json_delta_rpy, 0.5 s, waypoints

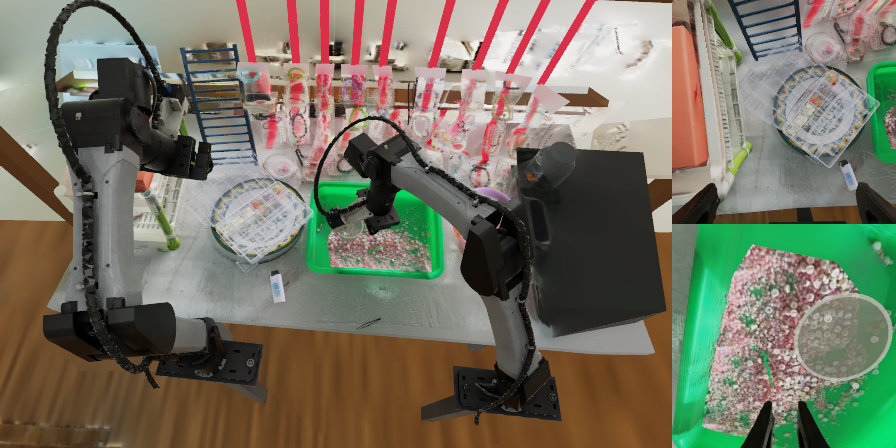R 313 -5 80, -8 6 -100, 91 41 -5, 19. L 283 356 302, 46 0 -89, -2 -100 -2, 93. Camera -125 49 871, 48 3 -87, 10 -99 2

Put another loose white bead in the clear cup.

{"right": {"position": {"x": -3.4, "y": -86.7, "z": -30.7}, "rotation": {"roll": -3.1, "pitch": -3.8, "yaw": 1.1}, "grip": 0.29}}
